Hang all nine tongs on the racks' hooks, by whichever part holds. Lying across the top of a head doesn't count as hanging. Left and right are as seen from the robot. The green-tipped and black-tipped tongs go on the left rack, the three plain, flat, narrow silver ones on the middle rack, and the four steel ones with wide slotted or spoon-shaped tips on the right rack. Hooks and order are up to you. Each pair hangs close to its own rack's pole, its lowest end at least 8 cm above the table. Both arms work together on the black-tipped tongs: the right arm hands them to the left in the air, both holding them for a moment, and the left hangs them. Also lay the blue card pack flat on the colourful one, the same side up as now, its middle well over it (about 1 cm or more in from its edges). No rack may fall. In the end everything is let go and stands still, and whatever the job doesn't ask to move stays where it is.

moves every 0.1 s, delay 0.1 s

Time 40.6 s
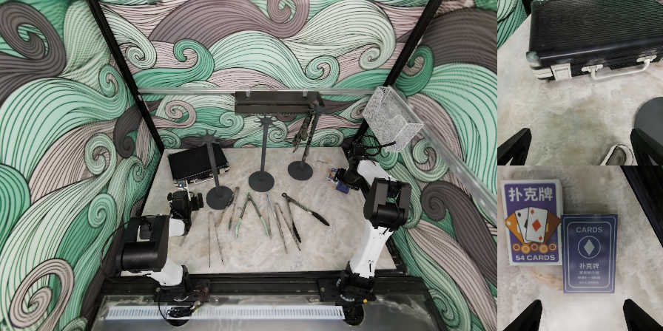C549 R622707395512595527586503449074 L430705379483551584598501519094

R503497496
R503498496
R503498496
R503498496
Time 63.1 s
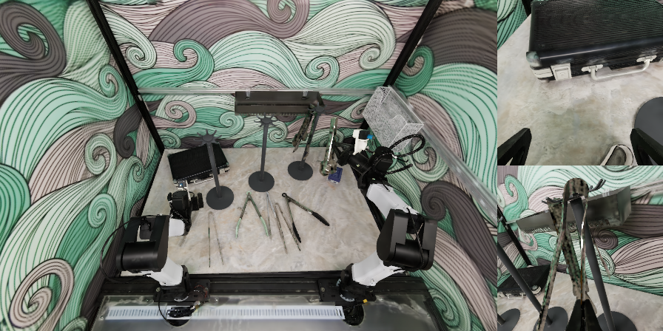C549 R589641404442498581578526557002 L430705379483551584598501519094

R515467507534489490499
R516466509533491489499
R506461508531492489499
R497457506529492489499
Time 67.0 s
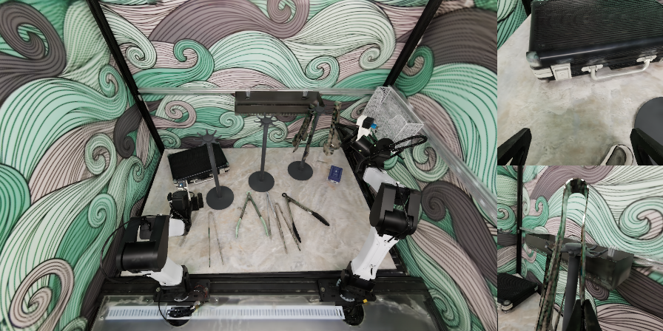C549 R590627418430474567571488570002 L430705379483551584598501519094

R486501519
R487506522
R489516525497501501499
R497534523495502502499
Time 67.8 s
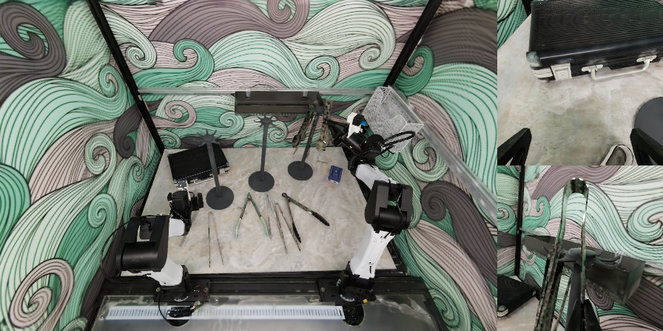C549 R584628422430473566570485570002 L430705379483551584598501519094

R507549504497501500499
R506543504
R506538504
R505530503498504500499
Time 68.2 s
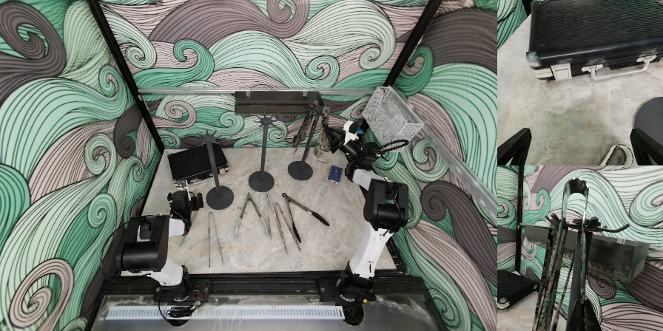C549 R584636422430473566571486570002 L430705379483551584598501519094

R503526501497508501499
R501522500497515501499
R499513497498521501499
R495503495500525500499
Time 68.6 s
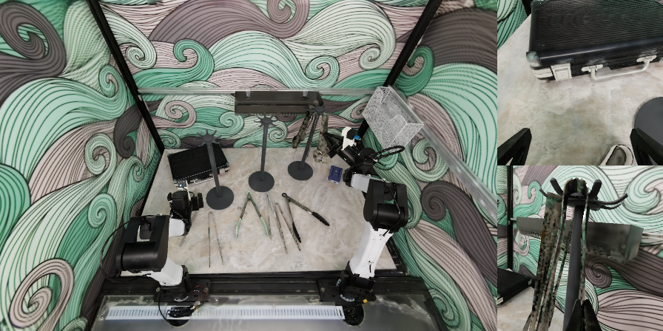C549 R585643421436474573577488563002 L430705379483551584598501519094

R494503495500526500499
R495504497500527499499
R498506498499528499499
R500508500498529499499
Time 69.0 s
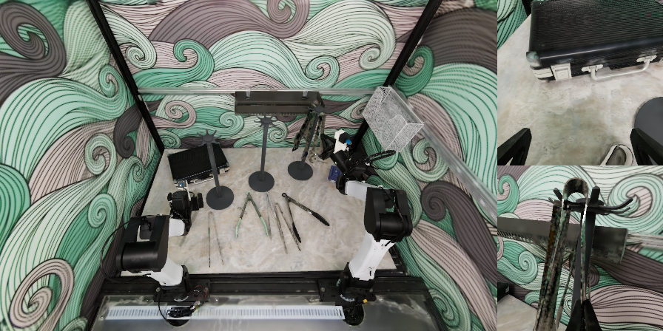C549 R581641419455473585589488544002 L430705379483551584598501519094

R501509499498530499499
R501509500498530500499
R501509499498530500499
R502509499498530499499
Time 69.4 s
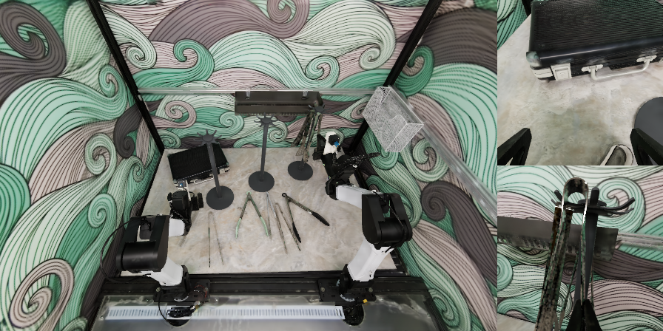C549 R577641418479473594598489519002 L430705379483551584598501519094

R502509498498531499499
R502508499498531499499
R502508500498531499499
R502507503499530500499
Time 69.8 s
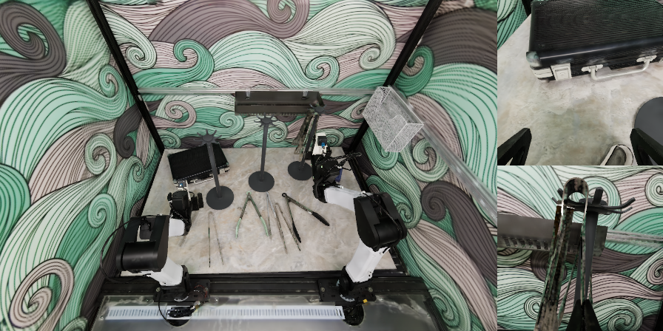C549 R574641416505474596599488492002 L430705379483551584598501519094

R501509505499530500499
R500511505498528500499
R500511505498526499499
R501510504499522499499
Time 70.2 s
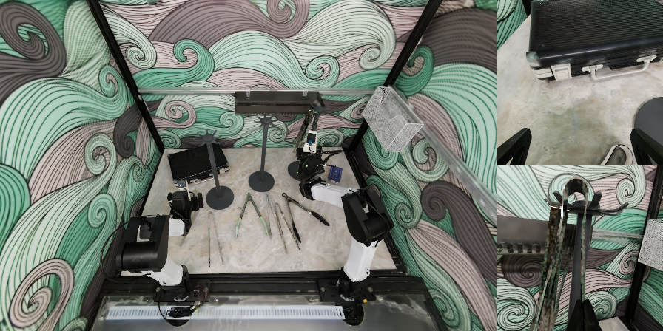C549 R572641416532474591593489465002 L430705379483551584598501519094

R500510504499520499499
R498511504499519499499
R496510504499518499499
R497511504498513499499
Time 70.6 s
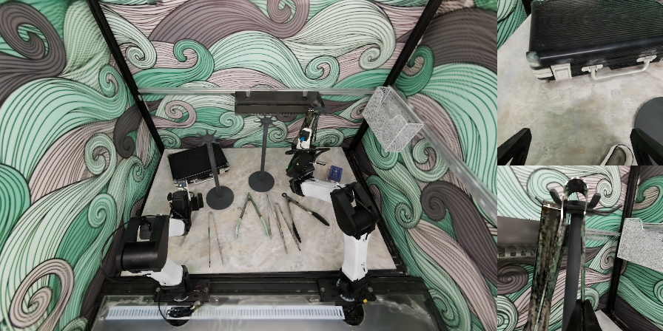C549 R571641416550474583584490446002 L430705379483551584598501519094

R499512503498507498499
R500512503498503498499
R499511505
R497512506
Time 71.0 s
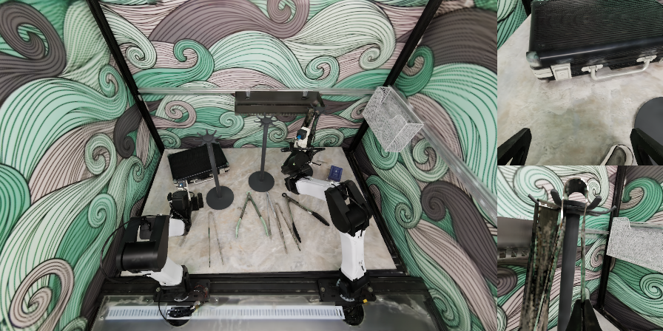C549 R571640416558475578578490439002 L430705379483551584598501519094

R496512507
R496511507499498498499
R496509506498498497499
R496508505497498497499
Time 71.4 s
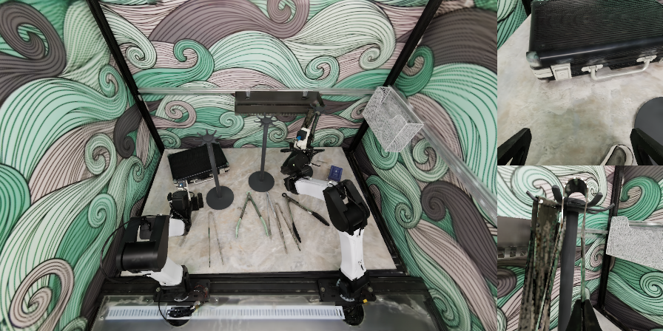C549 R571641416558474577578491438002 L430705379483551584598501519094

R496507505497499497499
R497506504497499497499
R498504503498499498499
hold
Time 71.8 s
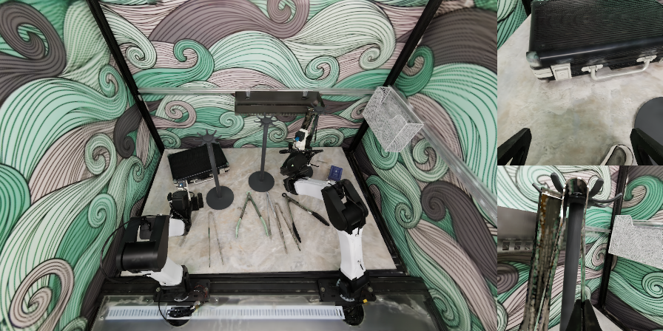C549 R570643417557474578579489439002 L430705379483551584598501519094

hold
R500497499
R501496498
R501496498
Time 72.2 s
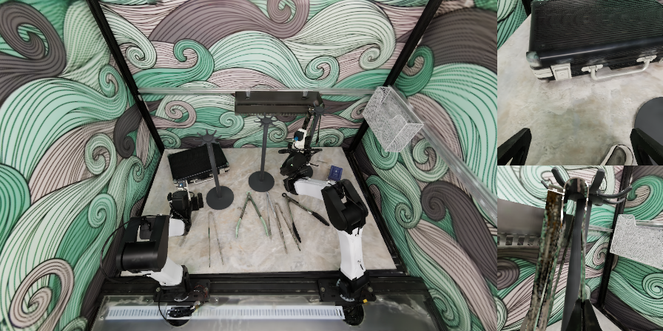C549 R570644418556475579579486440002 L430705379483551584598501519094

R501496498
R501496498
R501497498
R501497498
R501497498
R501497498
R501498499
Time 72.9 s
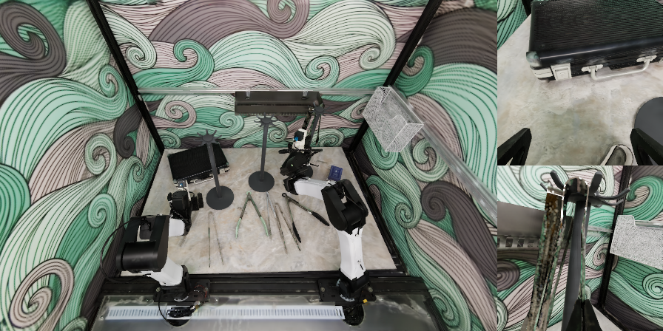C549 R570644417556475579579487440002 L430705379483551584598501519094

R501498499
R496497496
R492494493
R489491489
R486489485
R488483481499499501499
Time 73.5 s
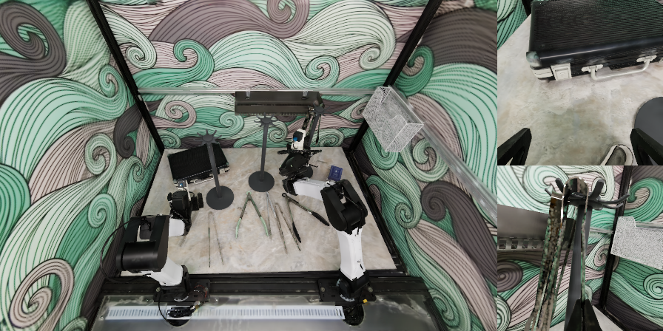C549 R568643416555474579579487441002 L430705379483551584598501519094

R492477478500496501499
R501467475500493501499
R506460475500491501499
R509463481500489501499
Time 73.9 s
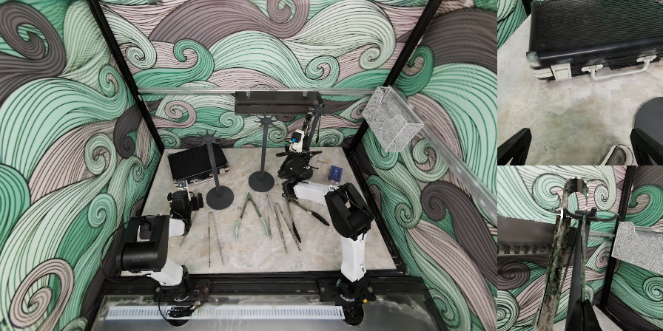C549 R565638410551474582582487445002 L430705379483551584598501519094

R511470487499488500499
R508486499498490499499
R507499507496493498499
R503505511496494499499
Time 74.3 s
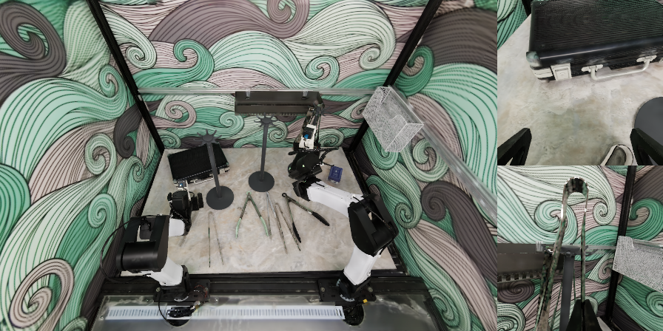C549 R569626405543472586587490452002 L430705379483551584598501519094

R502506511496496499499
R503503509497497500499
R505500509
R504499507
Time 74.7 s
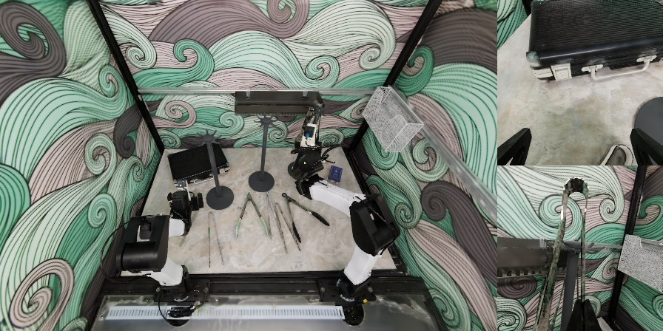C549 R570628408539474588589487456002 L430705379483551584598501519094

R503497505
R501496503
R501495503
R501495502
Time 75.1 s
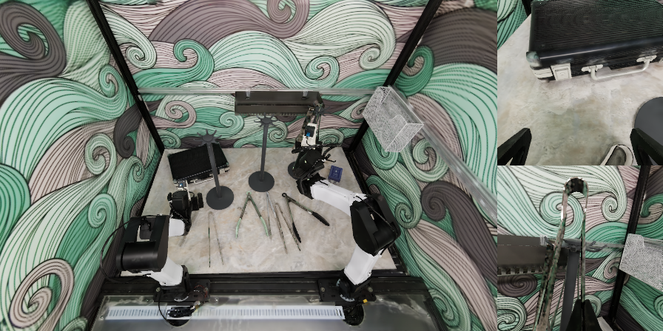C549 R570628409539475589589486457002 L430705379483551584598501519094

R502496502
R502499501
hold
hold
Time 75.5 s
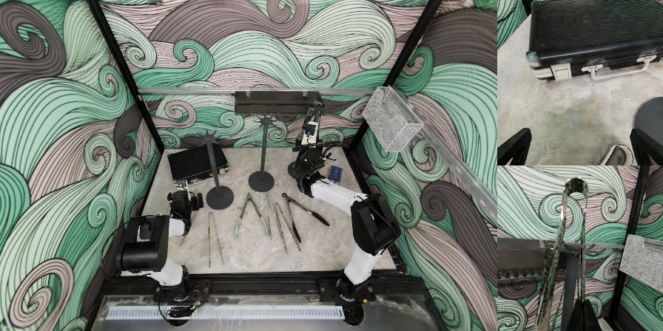C549 R570627410539475589590487457002 L430705379483551584598501519094

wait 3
R502500503
R504500507501501499499
R507500515
R509503522
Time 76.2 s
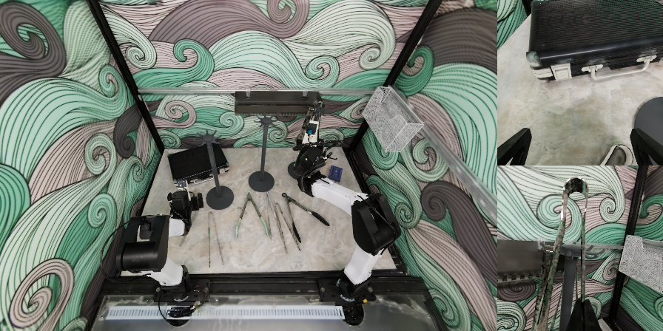C549 R572626411540474588589488456002 L430705379483551584598501519094

R508508524
R506512522
R500521515498498499499
R496528508498498499499
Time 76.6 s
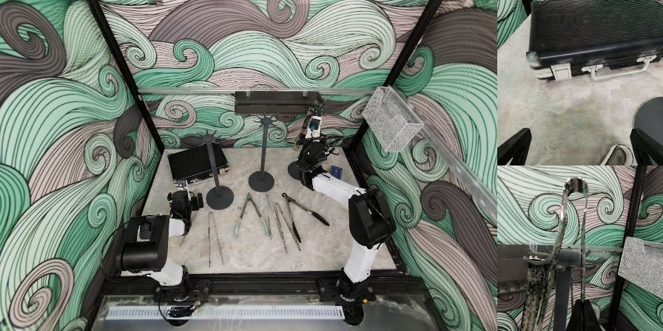C549 R576626417541473587588488455002 L430705379483551584598501519094

R494533503
R494536498
R494538496
R495535496
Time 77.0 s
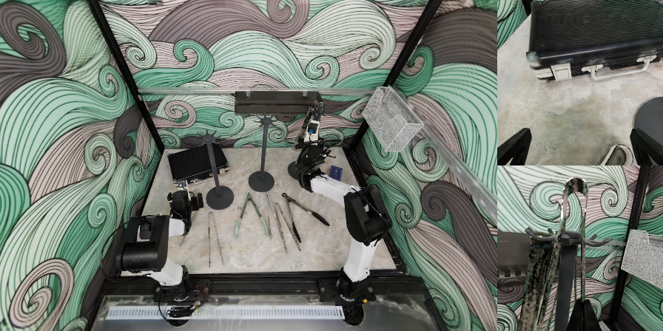C549 R576633418541474588589487455002 L430705379483551584598501519094

R495528496
R495524496
R495522496
R497519496
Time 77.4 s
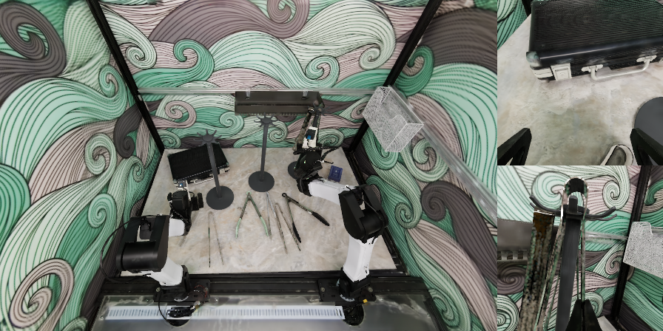C549 R575639417540474588589488456002 L430705379483551584598501519094

R495517497499504500499
R493514498498508500499
R490513500498512500499
R490508501499515499499
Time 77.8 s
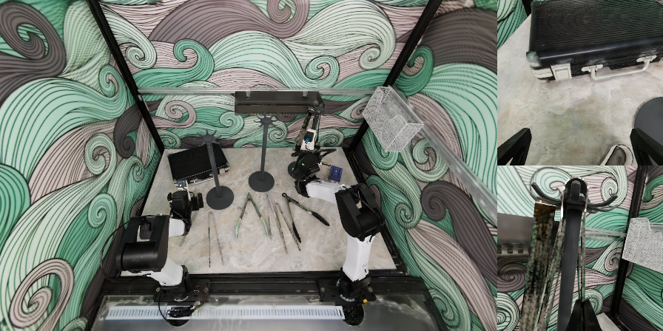C549 R574642417543474586588489453002 L430705379483551584598501519094

R493507500498517499499
R496508498498514499499
R498508497497510499499
R500508496497506498499
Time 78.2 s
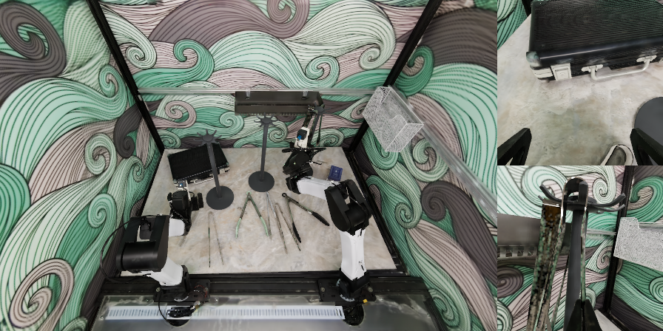C549 R571642418554473580581490442002 L430705379483551584598501519094

R500507497498504499499
R499507498498502499499
R498508499
R497508500
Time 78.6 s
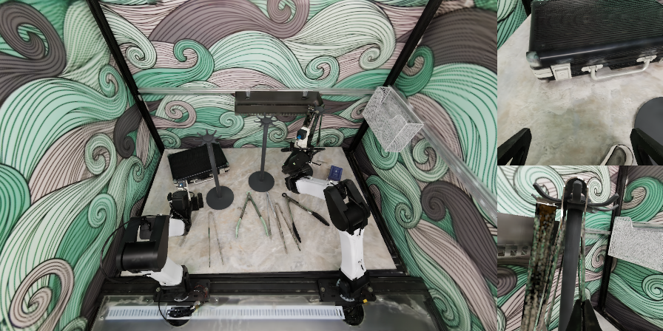C549 R572642417557474578579489439002 L430705379483551584598501519094

R497507500
R498505500
R499503500
hold
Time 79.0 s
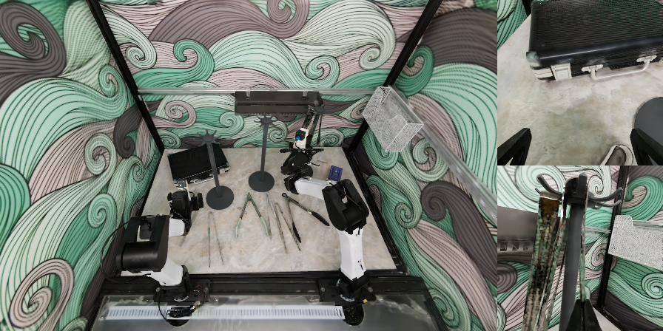C549 R571643417557474578578488439002 L430705379483551584598501519094

hold
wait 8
R500501501500500499518
R499501501500500499518
R500501501500500499513
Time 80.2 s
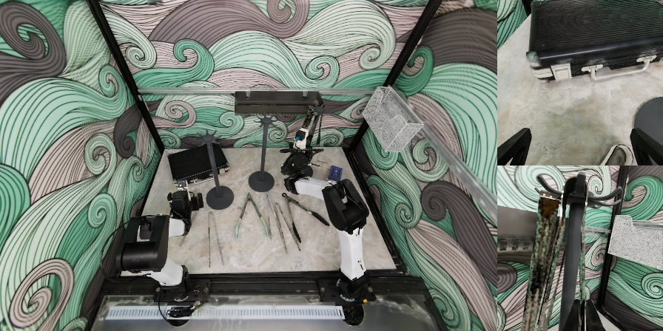C549 R571643417557474578578488439013 L430705379483551584598501519094

hold
hold
hold
R495500495
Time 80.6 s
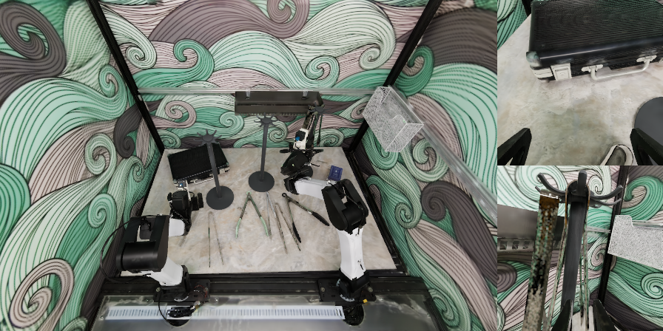C549 R571643417557474578578488439019 L430705379483551584598501519094

R492500490
R485500482
R482498476
R482506473494499503500
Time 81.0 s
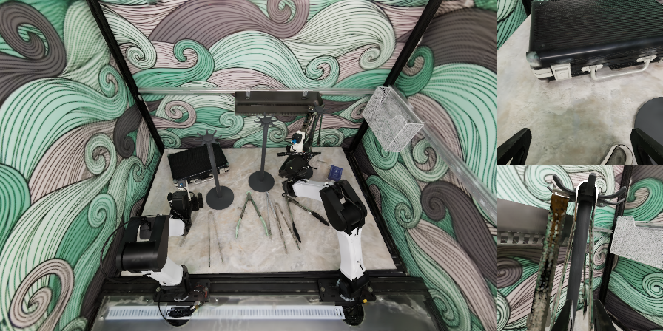C549 R567645415555474580579485441019 L430705379483551584598501519094

R484514472488497506500
R489520472483496508500
R493519474483496511500
R498514481487498510500
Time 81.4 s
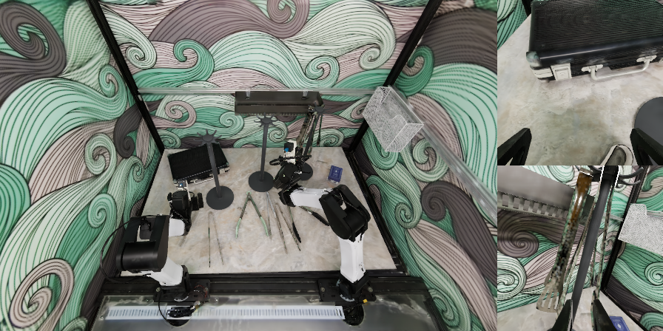C549 R559653407549486586583478449019 L430705379483551584598501519094

R499525482485498509500
R498534480482497509500
R499529480485497508500
R497527477485497509500
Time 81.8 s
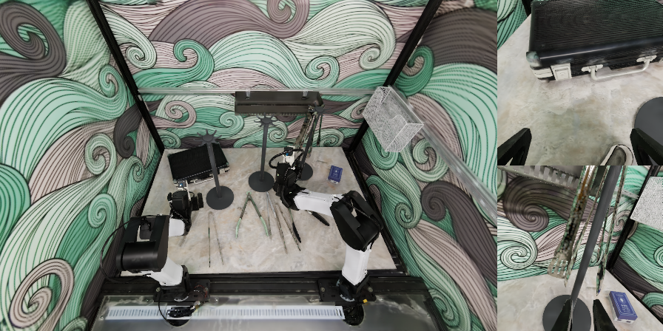C549 R556662402545504589587476457019 L430705379483551584598501519094

R497528475484497510500
R498522477486498509500
R497523474484497510505
R495524472483497511505
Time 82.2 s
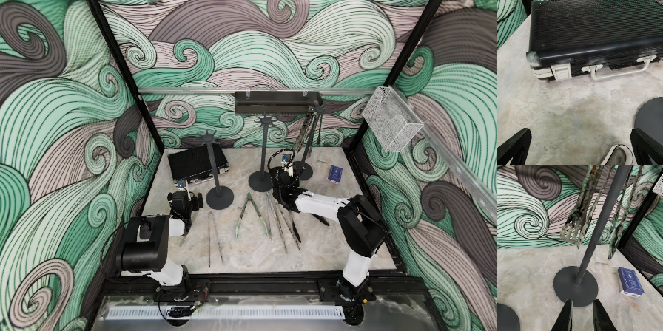C549 R553672396539522589591475467020 L430705379483551584598501519094

R497515477487498509500
R493514475486498510500
R491513473485498511500
R492504479489499510500
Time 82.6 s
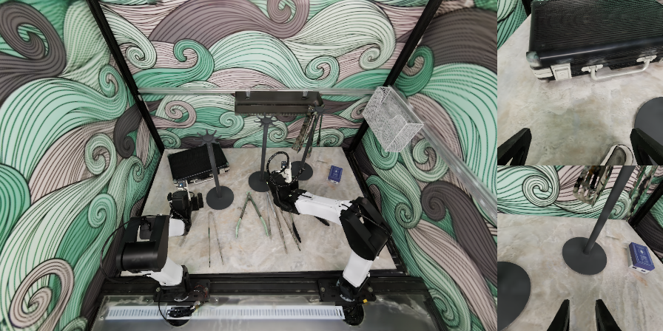C549 R550683389533541585594475476024 L430705379483551584598501519094

R489503477487499511500
R487505475485499512500
R490500480489500510500
R487504476487499510500
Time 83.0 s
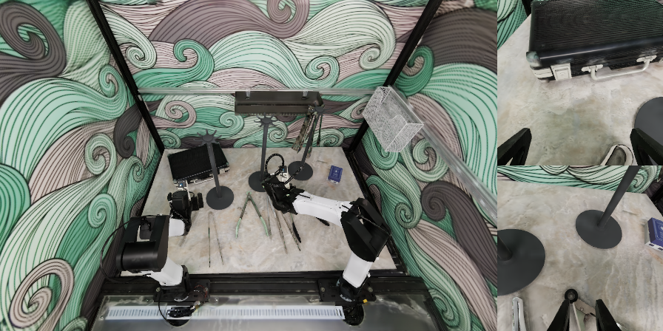C549 R545690382525557578597480484024 L430705379483551584598501519094

R485507474484499510500
R488501480488500508500
R484504478486499509500
R483511475482499508500
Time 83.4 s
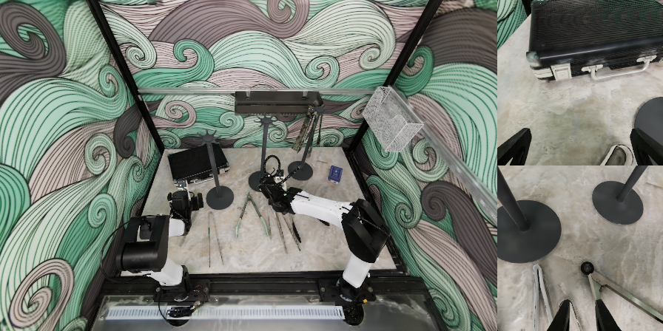C549 R540694375517570569599486490024 L430705379483551584598501519094

R487508480486499506500
R486510479485499506500
R487510479485499505500
R485509480485499505500
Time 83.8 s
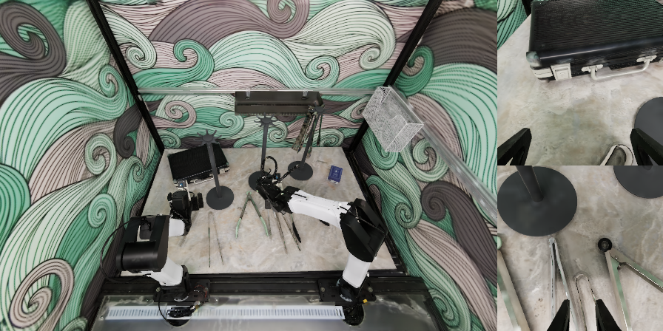C549 R534699369509581557600492496024 L430705379483551584598501519094

R490504485490500504500
R493502487491500503500
R495501489492501502500
R494500490493501502500
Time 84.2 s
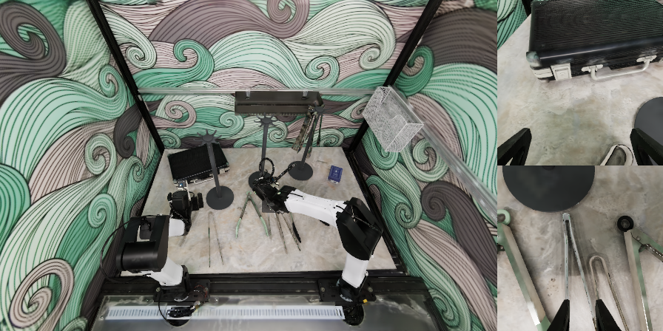C549 R530702364503588547600497499024 L430705379483551584598501519094

R494500491494501502500
R495499491495501501500
R496498493495501501500
R496497494496501501500
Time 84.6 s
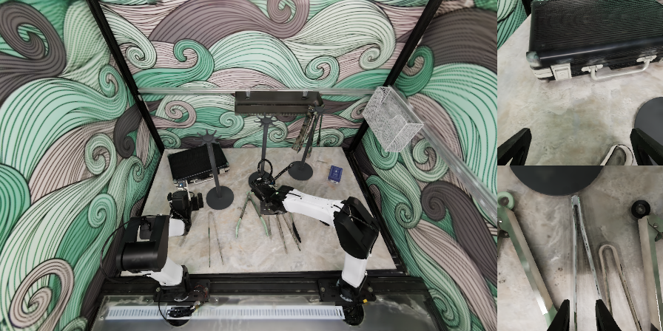C549 R527704361500591541600500500024 L430705379483551584598501519094

R497497494496501501500
R498496496497501500500
R500495498
R501494500
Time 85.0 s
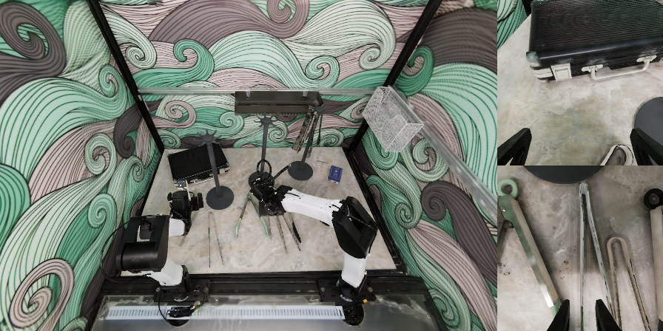C549 R526705359498593537600502502024 L430705379483551584598501519094

R503494500
R503493501
R503493501
R503494501
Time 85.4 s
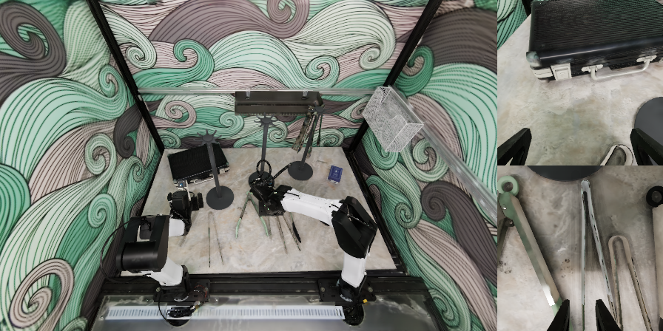C549 R526705359498593536600502501024 L430705379483551584598501519094

R503496501
R503498501
R502498502
R501498502
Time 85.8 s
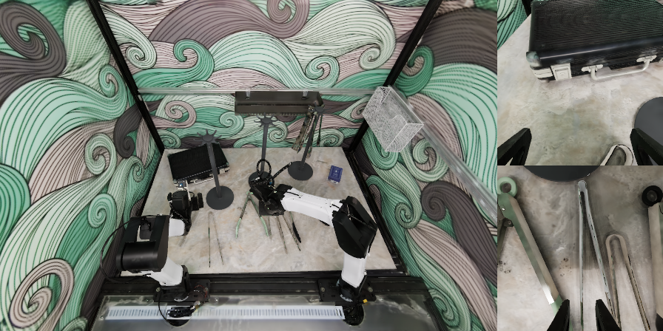C549 R526704359499594535600501500024 L430705379483551584598501519094

R500498502
hold
hold
hold
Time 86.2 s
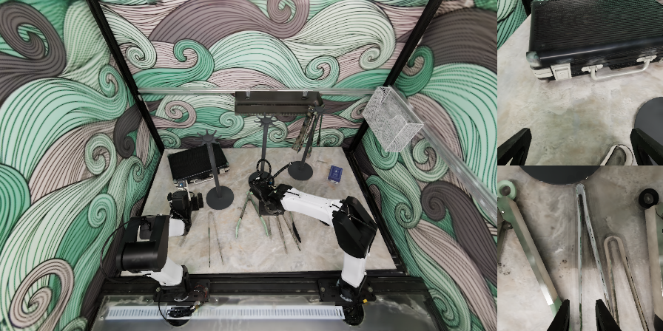C549 R526704359500593536600500500024 L430705379483551584598501519094

hold
R499506499
R499511499
R499518503
R500524505
R502526505
R503524503
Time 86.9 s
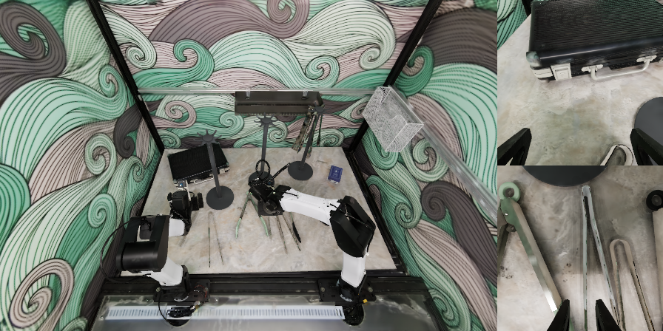C549 R525706360499593537600501500024 L430705379483551584598501519094

R503521501
R504519501
R504519500
R504519500
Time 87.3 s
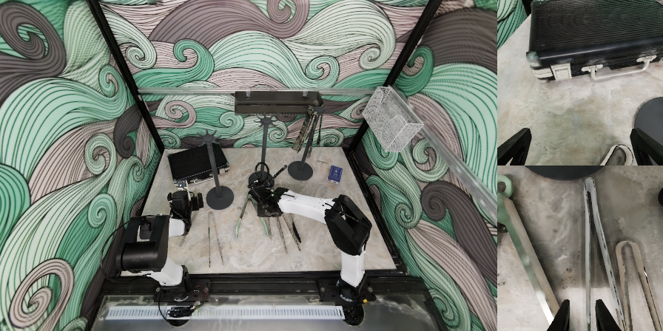C549 R524710361499593537600502500024 L430705379483551584598501519094

R504519500
R505519499
R505516499
R505513499
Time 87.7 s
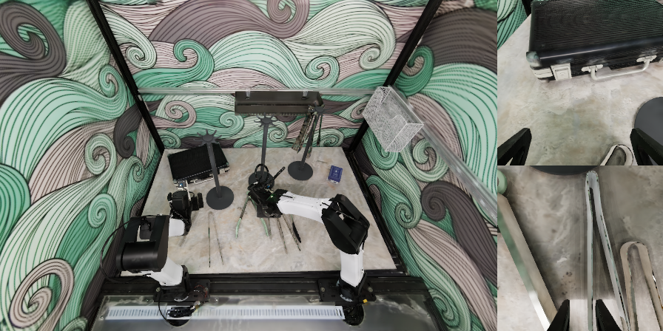C549 R524713361498593537600502500024 L430705379483551584598501519094

R505510499
R505510499
R506510498
R505509499
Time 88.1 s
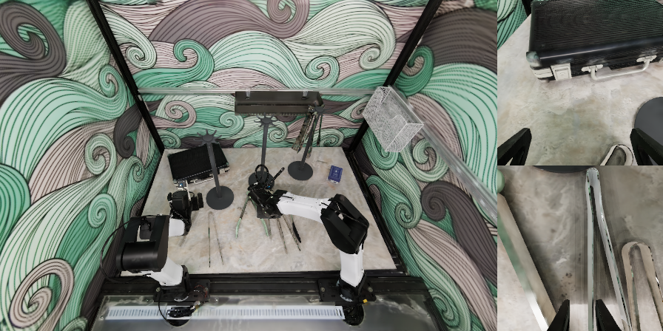C549 R524714361498593537600502500024 L430705379483551584598501519094

R504506499
R502502500
hold
hold
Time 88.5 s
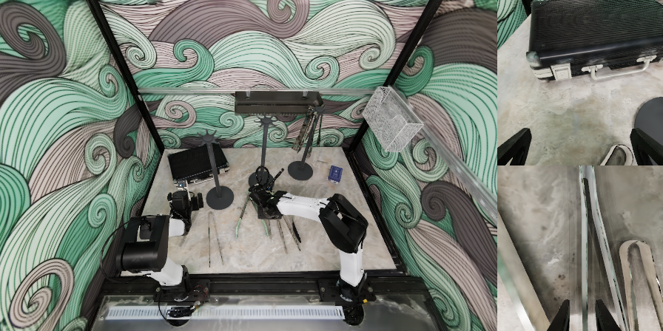C549 R526716361500593537600500500024 L430705379483551584598501519094

hold
hold
R500499500500500501476
R500499500500500501476
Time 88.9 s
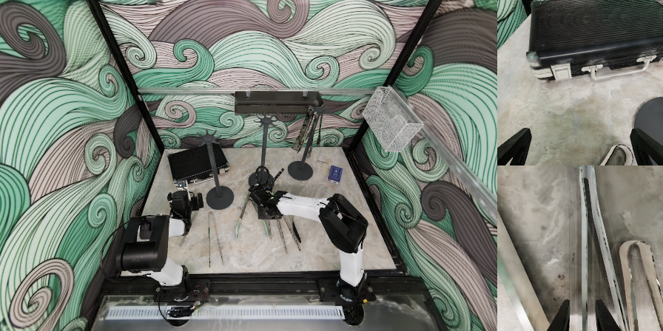C549 R526716361500593537600500500016 L430705379483551584598501519094

R499499500500500501493
hold
hold
hold
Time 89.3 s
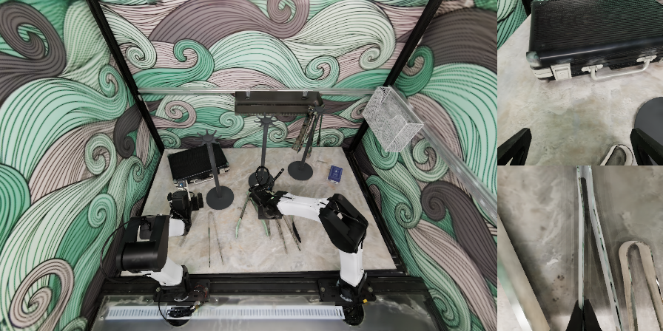C549 R526716361500593537600500500002 L430705379483551584598501519094

R499484499
R500469499
R504451505506497504499
R507434513512495509499
R514427521519492512499
R522431524522491513499
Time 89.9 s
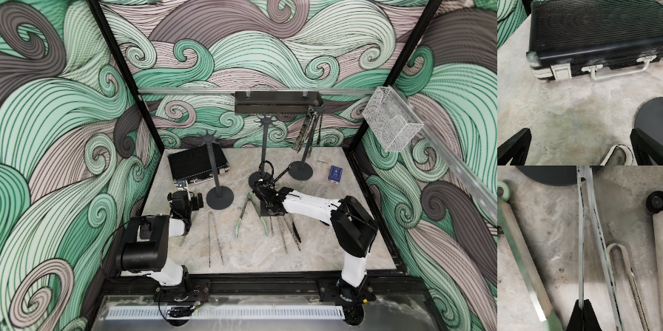C549 R528705362495591541600505503002 L430705379483551584598501519094

R528440526523489512499
R529444529523488513499
R530444531525487514499
R530443532527486515499
